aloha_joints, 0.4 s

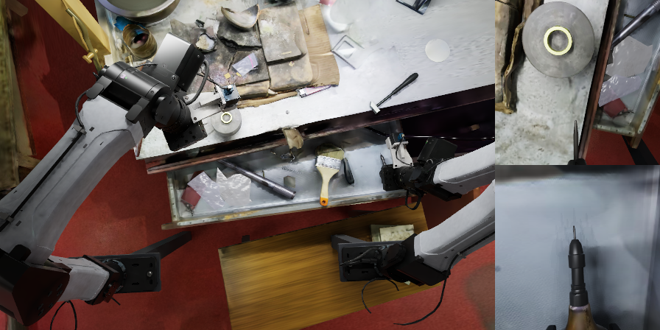R joints -30 127 27 20 -5 -34, 212 -411 -156, 19 0 -98, 8 -100 1, 33. L joints -32 104 87 -66 6 38, 302 102 127, 5 -15 -99, -94 -34 0, 2. Camera 142 1 753, 12 -1 -99, -5 -100 0
[-0.557, 1.819, 1.524, -1.153, 0.106, 0.661, 0.02, -0.516, 2.221, 0.464, 0.349, -0.094, -0.595, 0.34]

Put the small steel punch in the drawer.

[-0.556, 1.820, 1.514, -1.143, 0.107, 0.656, 0.00, -0.516, 2.325, 0.459, 0.457, -0.114, -0.598, 0.16]
